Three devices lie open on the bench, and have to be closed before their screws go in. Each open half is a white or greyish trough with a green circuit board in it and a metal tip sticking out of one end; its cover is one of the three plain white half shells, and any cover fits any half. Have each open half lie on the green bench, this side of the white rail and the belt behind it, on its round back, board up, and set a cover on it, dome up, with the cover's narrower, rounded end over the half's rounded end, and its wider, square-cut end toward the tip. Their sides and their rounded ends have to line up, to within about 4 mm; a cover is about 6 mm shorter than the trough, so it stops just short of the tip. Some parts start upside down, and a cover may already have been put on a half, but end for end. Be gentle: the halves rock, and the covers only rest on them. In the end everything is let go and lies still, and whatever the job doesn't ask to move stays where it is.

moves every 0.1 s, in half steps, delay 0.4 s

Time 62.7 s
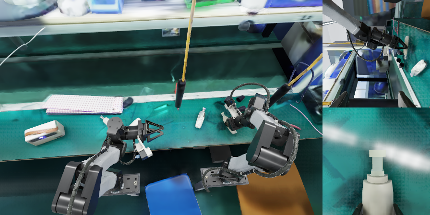C561 R587716343480592535593507536034 L501673315600501507499600498057

R418464477500516544500
R433468484501512534500
R431462486501512538500
R427458490500512542500
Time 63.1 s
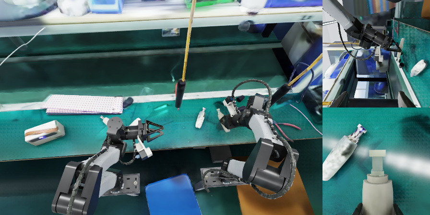C561 R575707341467586539593522530034 L501673315600501507499600498057

R441466491501510534500
R435458490501508538500
R430452492500510542500
R417446489500508550500
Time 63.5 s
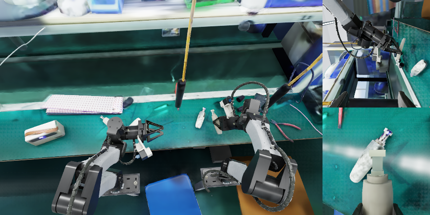C561 R565704338455579541589538525034 L501673315600501507499600498057

R413442489499508554500
R414440491497506556500
R414438493495504556500
R416436495495504556500
